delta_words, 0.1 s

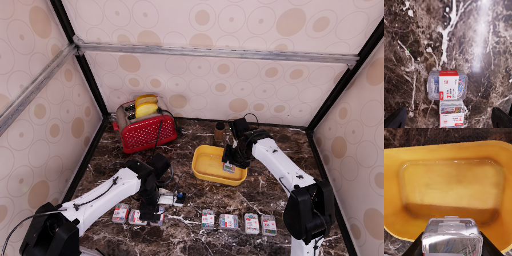R 170 740 449, -17 96 24, 95 22 -21, 49. L -114 761 266, 14 99 -8, -5 -8 -100, 93. Camera 859, 1 76 65, 100 -2 0

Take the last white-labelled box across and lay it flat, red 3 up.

R left 32 up 35 near 13 tipaway 5 ccw 3 tipleft 22 close 44 L right 32 up 43 away 18 tipaway 1 cw 1 tipright 22 open 1
